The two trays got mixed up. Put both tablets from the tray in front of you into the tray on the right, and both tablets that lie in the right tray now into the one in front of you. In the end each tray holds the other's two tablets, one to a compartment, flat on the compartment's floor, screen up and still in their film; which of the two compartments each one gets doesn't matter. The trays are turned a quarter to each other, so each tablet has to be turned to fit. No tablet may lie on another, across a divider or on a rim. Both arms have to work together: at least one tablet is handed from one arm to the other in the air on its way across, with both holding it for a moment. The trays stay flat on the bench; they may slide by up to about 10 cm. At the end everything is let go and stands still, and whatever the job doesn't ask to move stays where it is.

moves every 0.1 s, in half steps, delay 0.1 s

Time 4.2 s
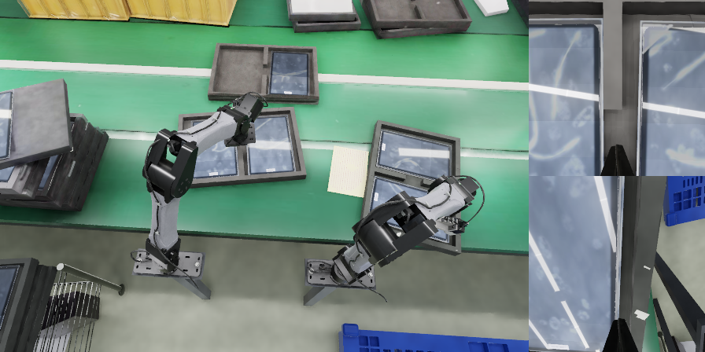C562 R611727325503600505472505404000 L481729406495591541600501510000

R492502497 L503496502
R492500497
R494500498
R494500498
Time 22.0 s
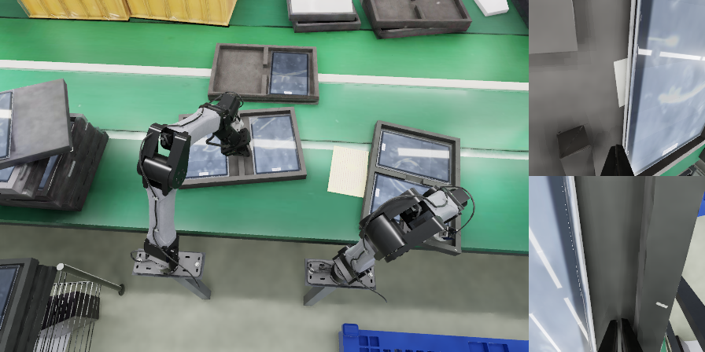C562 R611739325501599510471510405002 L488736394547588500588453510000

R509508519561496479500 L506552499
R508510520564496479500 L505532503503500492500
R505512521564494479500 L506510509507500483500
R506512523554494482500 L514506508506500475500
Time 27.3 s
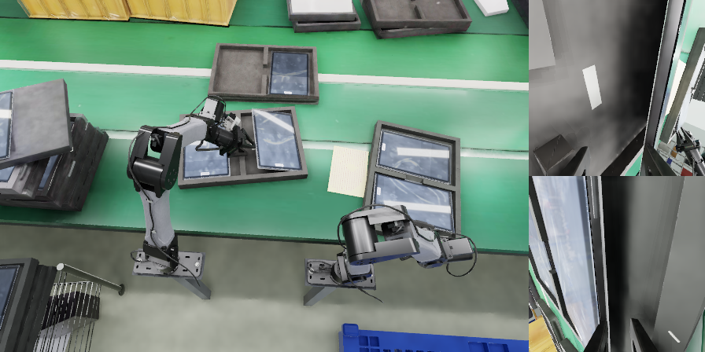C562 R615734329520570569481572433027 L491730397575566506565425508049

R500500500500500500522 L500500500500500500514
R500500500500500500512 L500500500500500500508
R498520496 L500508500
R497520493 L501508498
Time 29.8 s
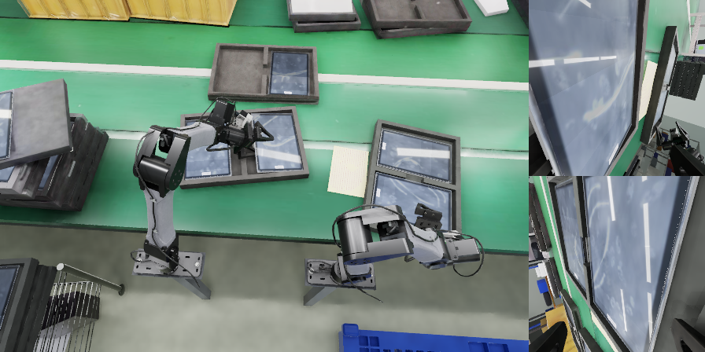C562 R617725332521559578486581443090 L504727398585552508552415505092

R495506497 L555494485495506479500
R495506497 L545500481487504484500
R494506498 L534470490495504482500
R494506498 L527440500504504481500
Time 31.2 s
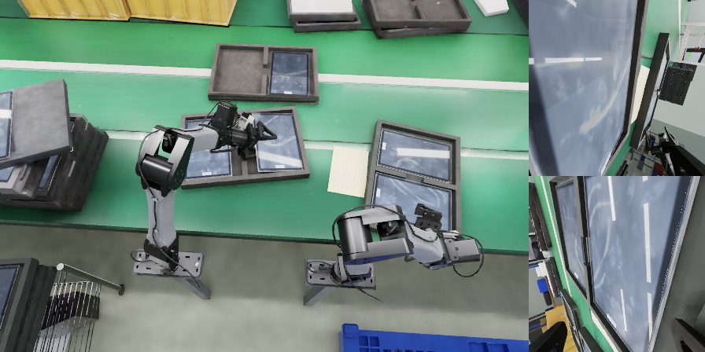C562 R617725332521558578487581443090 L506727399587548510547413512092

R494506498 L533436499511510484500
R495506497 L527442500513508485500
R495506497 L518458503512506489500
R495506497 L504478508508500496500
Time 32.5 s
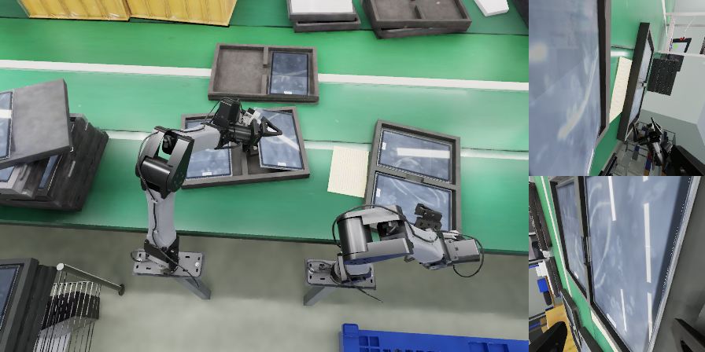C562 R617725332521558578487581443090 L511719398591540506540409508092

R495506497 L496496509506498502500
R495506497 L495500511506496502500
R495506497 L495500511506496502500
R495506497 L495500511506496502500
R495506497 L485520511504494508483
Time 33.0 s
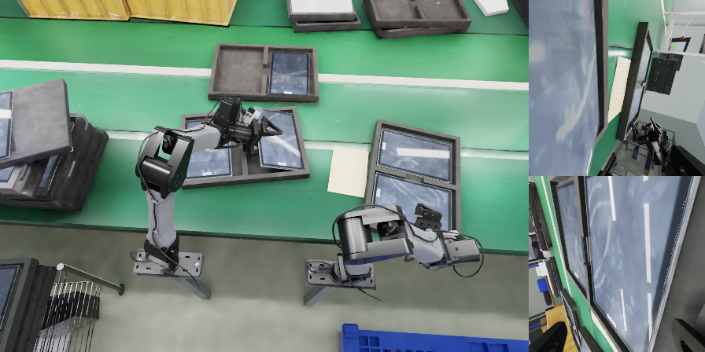C562 R617725332521558578487581443090 L512718398592540505539408508092

R495506497 L476540513504490512483
R495506497 L473532510507490515474
R495506497 L470524508508488516482
R495506497 L469528505510488517473
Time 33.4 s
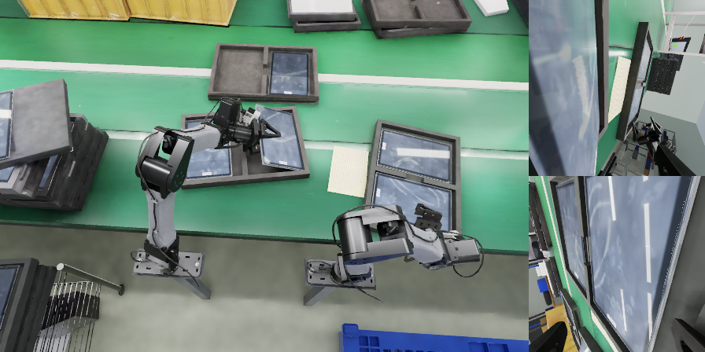C562 R617725332521558578487581443090 L511719398591540506540409508063

R495506497 L468530504512488518481
R495506497 L468540511511488515472
R495506497 L469552517512490514481
R494506498 L469560513508492510476
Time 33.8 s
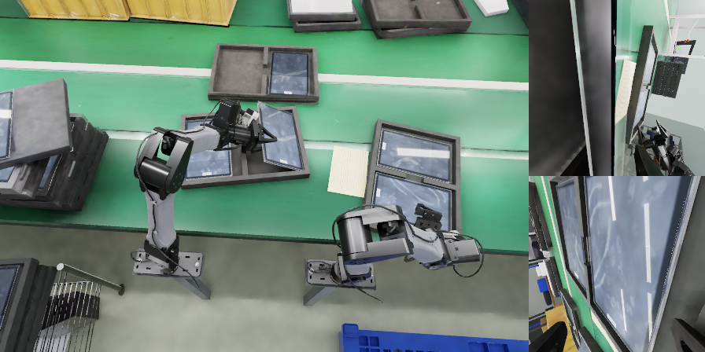C562 R617725332521558578487581443090 L510720397590543509543410506027

R495506497 L470570508504496508485
R495506497 L471566509501496508486
R495506497 L480548511504498505490
R495506497 L480542511505498503492
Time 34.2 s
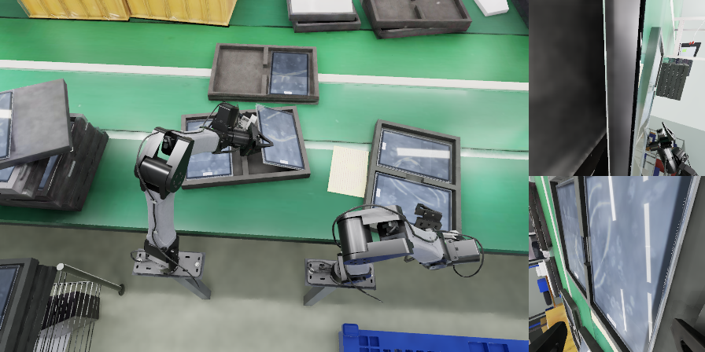C562 R617725332521558578487581443090 L509724397589545509545411507009

R494506498 L480542511505498503492
R495506497 L480542511505498503492
R495506497 L485528511505498503492
R494506498 L488514511508498503492
R495506497 L491512509507498505492
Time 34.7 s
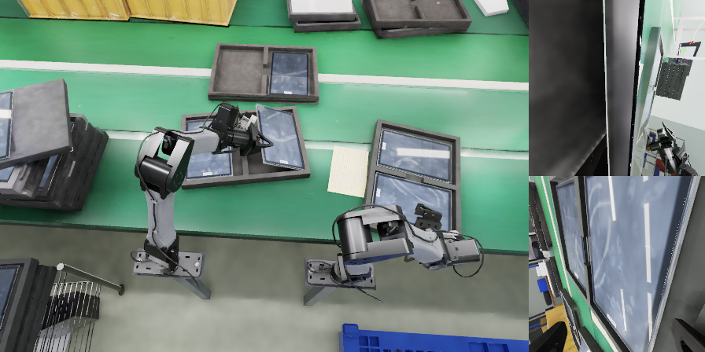C562 R617725332521558578487581443090 L509724397589545509544411507009

R495506497 L489514509505498503492
R495506497 L488512511505498503492
R495506497 L488512511505498503492
R495506497 L488512511505498503492
R495506497 L488514511505498503492
R495506497 L489514509505498503492
R495506497 L491512509505498503492
R495506497 L491512509505498503492
R495506497 L491512509505498503492
R494506498 L491512509505498503492
R495506497 L491512509505498503492
R495506497 L491512509505498503492
R494506498 L491510509
R495506497 L493508507
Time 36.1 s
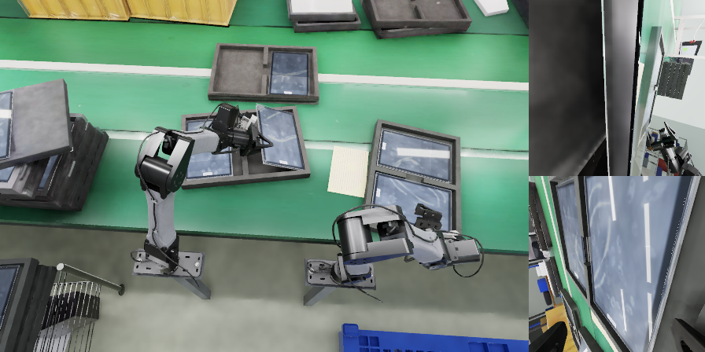C562 R617725332521558578487581443090 L508725397589545510545411505009

R495506497 L493508507
R495506497 L493508507
R495506497 L493508507
R495506497 L493508507
R495506497 L493508507
R494506498 L493508507
R494506498 L493508507
R495506497 L493508507
R495506497 L494508505
R495506497 L494506505
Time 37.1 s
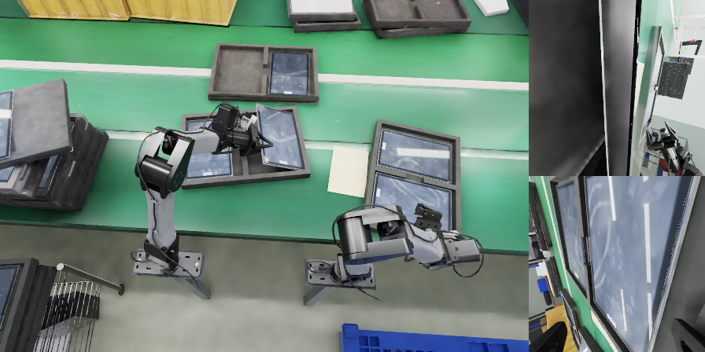C562 R617725332521558578487581443090 L508725397589545510545411504009

R495506497 L495506507
R494506498 L495506507
R495506497 L495506507
R495506497 L495506507
R495506497 L495504507
R495506497 L495506507
R494506498 L495504507
R495506497 L495504507
R495506497 L497504505
R494506498 L495504507
R492508497489506509485 L495504507
R488508496481510513485 L497504505
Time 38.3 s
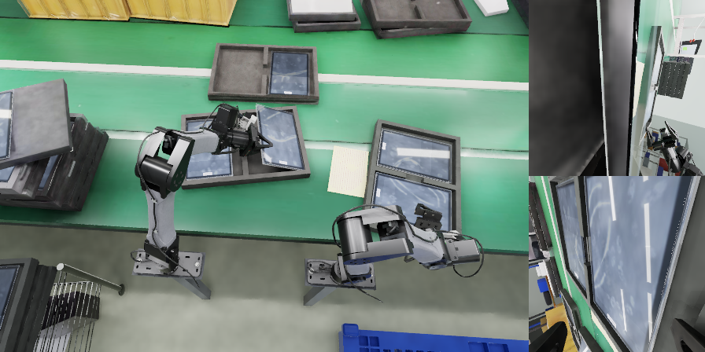C562 R617726332522559578487581443087 L508725397589545510545411504008

R486522495475508519472 L497504505
R485532497469506523479 L495504507
R487536498471504524469 L497504505
R487534501471502524479 L497504505
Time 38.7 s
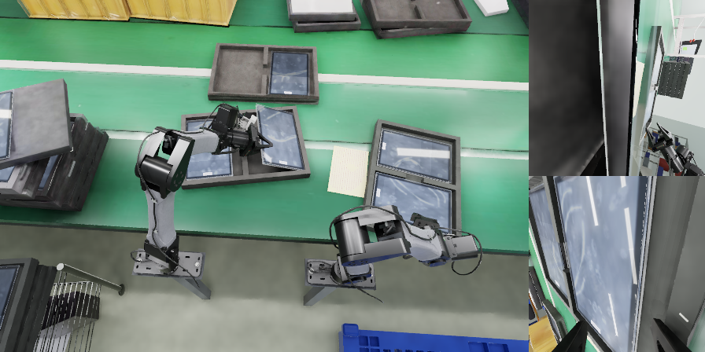C562 R617730329522571567481571432051 L508725397589545510545411504008

R486534500469502523472 L497504505
R486532500468502521482 L497504505
R485530497466504520481 L497504505
R486530495469504520489 L497504505
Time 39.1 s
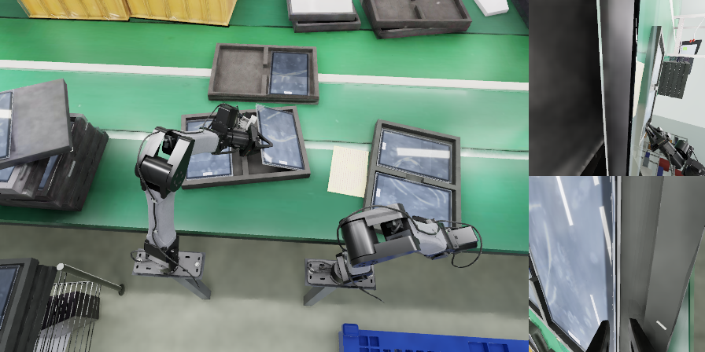C562 R616735327517582554478557421014 L508725397589545510545411504008

R496526499475504514489 L497504505
R504522505481504509500 L498504503
R498516510490504508500 L498504503
R490516510497502508500 L498504503
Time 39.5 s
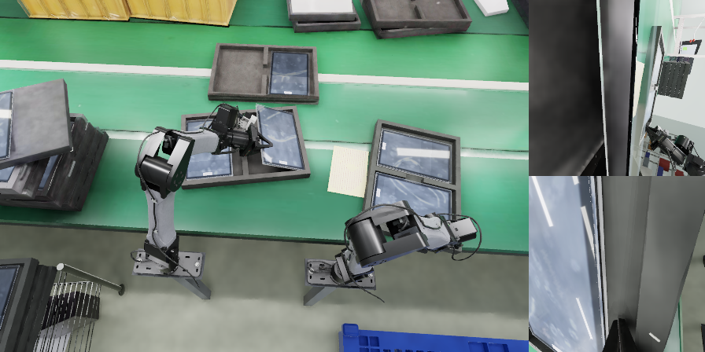C562 R616738327514588544476547415000 L508725397589545510545411504009

R491514513503502507500 L498504503
R491516516507502505500 L498502503
R492516521515502503500 L498502503
R490516525522500501500 L498502503
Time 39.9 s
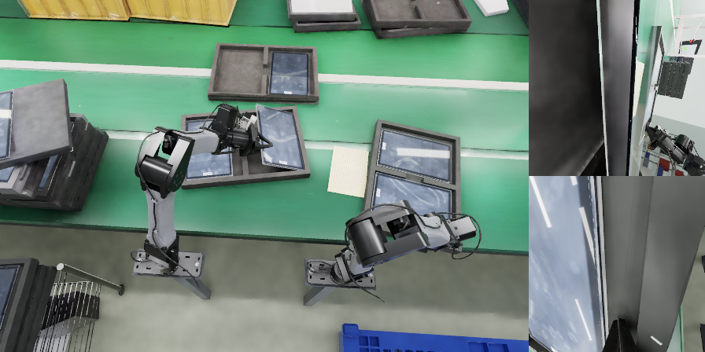C562 R616739327515588544476547415000 L508725397589545510545411504008

R492512526526500501500 L498502503
R489512529529498501500 L498502503
R489512529529496501500 L498502503
R489512529529496501500 L498502503
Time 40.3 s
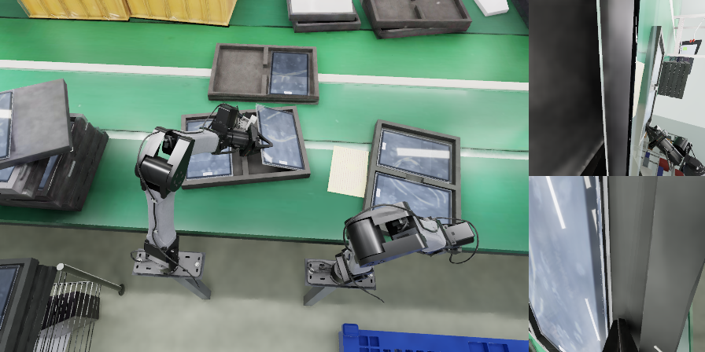C562 R617739328518583552476555420000 L508725397589545510545411504008

R488512528526496501500 L498502503
R486512527522496503500 L498502503
R484512523518496505500 L498502503
R483512520511496508500 L498502503
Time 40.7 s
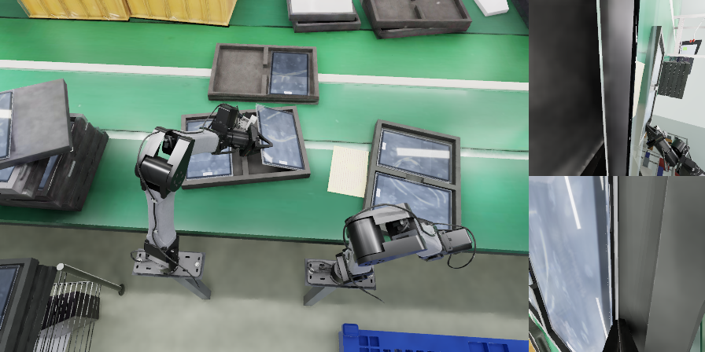C562 R618739329521577560478564426000 L508725397589545510545411504008

R483514520509494509500 L498502503
R482514519509494509500 L498502503
R482514519509494509500 L498502503
R483512520507494507500
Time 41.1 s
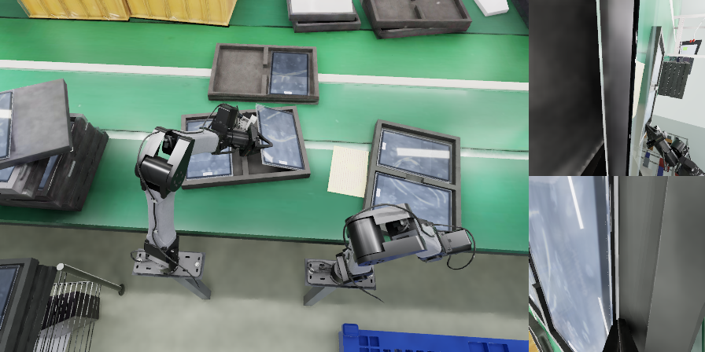C562 R618738330522576561478565427000 L508725397589545510545411504008

R483512520507496507500
R483512520507496507500
R483514517508496510500
R483514517508496510500
R483514517508496510500
R483512520507496507500
R483512520507496507500
R482514519506496509500
R483514517508496510500
R491508513509496509514
R499504509510494507507
R499500509511494505506
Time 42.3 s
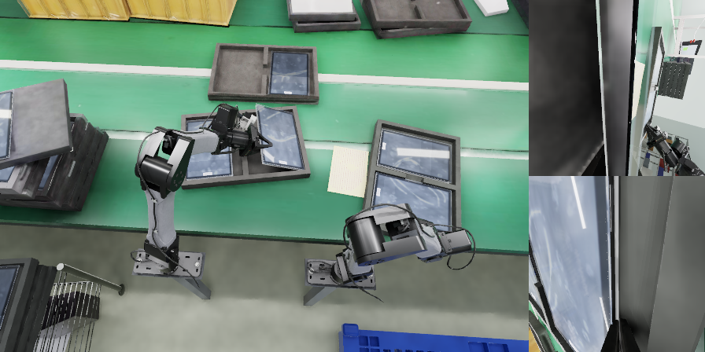C562 R618738330522575563479566428004 L508725397589545510545411504008

R500496507510494502500
R499494504508496503507
R496494502508498503507
R496492499505498503511
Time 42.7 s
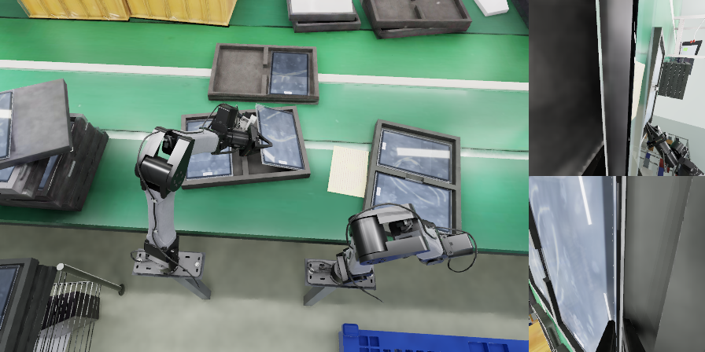C562 R618737331520571567481570431009 L508725397589545510545411504008

R495492497504498505508
R493488495502500504512
R495486494502500504509
R493486493502500504513
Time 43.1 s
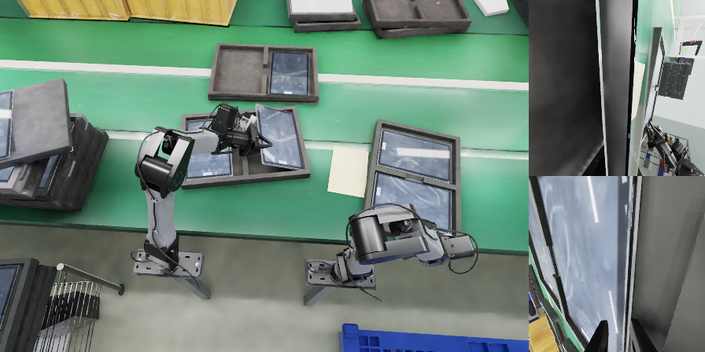C562 R618735331520568571482574435022 L508725397589545510545411504008

R492486490504500505509
R493484493502500504514
R492484494502502504511
R492484497499500504515
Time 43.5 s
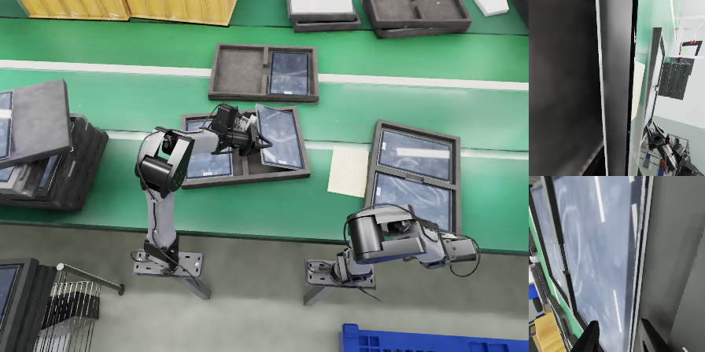C562 R618732331521564574484577438038 L508725397589545510545411504008

R492482497500502507511
R493482500499500509516
R494480501497502508512
R493482503497502508517
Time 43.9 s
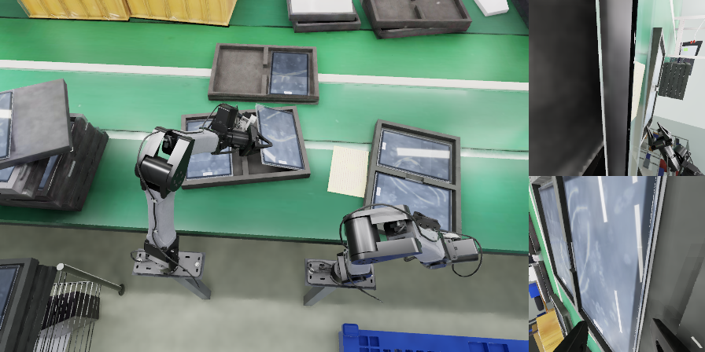C562 R618730331521563575485577439057 L508725397589545510545411504008

R493484503496502509511
R494484505496502509516
R495484507496502509511
R495486507494504508517
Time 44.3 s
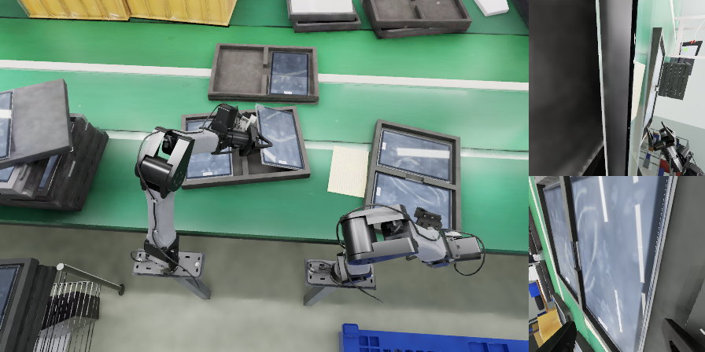C562 R618727331521563575485578439077 L508725397589545510545411504008

R495486507493504510512
R493496503492506511507
R494504498491508513500
R494504498494506513500
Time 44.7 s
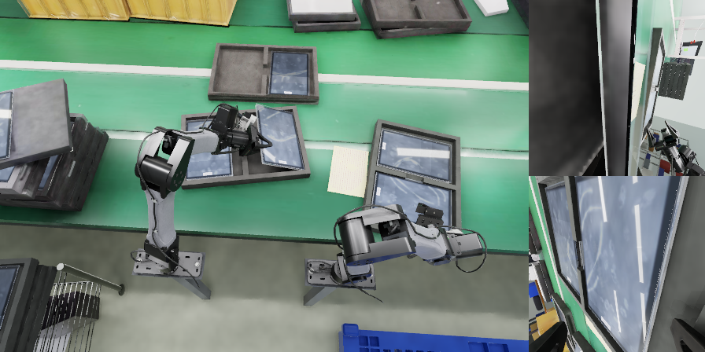C562 R619726332521564574485577438090 L508725398589545510545411504008

R494504498494506513500
R494504498495506511500
R493504500495506511500
R493504500495506511500
R494504498495504511500
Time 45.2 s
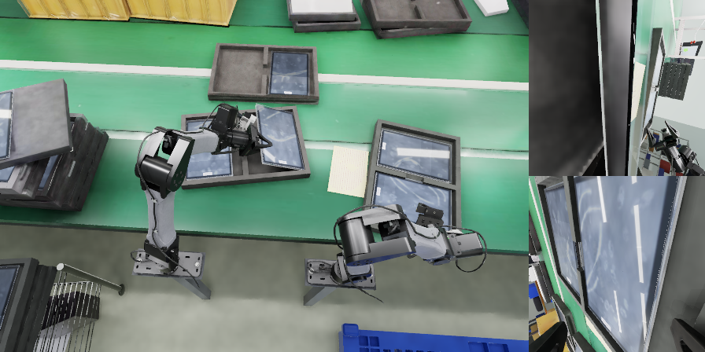C562 R619726332521564574485577438090 L508725398589545510545411504009

R493504500495504511500
R493504500495504511500
R493504500493504510500
R493504500495504511500
R493504500495504511500
R493504500495504511500
R493504500495504511500
R485506497486506512482
R479508495479508512482
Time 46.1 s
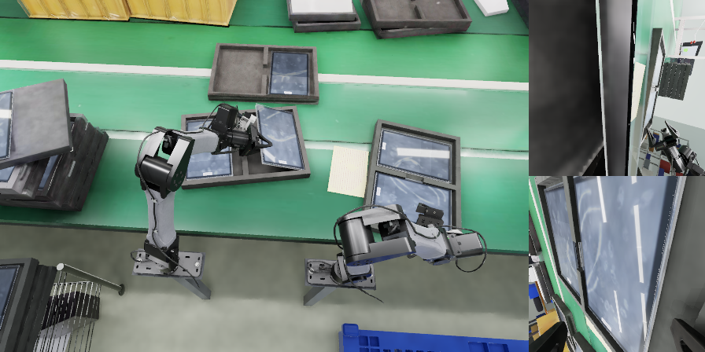C562 R619727332521565573484576437086 L508725398589545510545411504009

R478520497467506519472
R480530498463504525482
R482532497459504527473
R482532497456504528481
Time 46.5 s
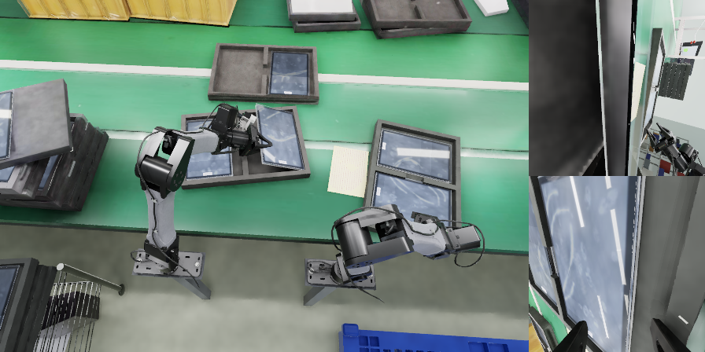C562 R618731329520578559480562424050 L508725398589545510545411504009

R482530495453504525474
R483524493453504525483
R484522491451506524484
R487520491451506522492
